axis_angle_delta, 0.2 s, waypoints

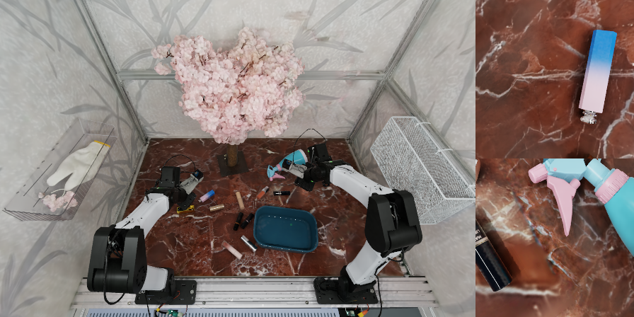R 404 -199 107, 42 23 -88, 84 -46 28, 41. L 340 262 93, 51 -17 -84, -61 -76 -22, 42. Camera -117 60 889, 63 0 -77, 0 -100 0

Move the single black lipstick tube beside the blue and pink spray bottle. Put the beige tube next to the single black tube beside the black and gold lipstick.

right position: -1.4 1.7 -1.0; rotation: -0.21 0.58 0.78 16.5; gripper: 4.0
left position: -1.5 -2.9 -0.4; rotation: -0.06 0.40 -0.92 15.9; gripper: 4.0
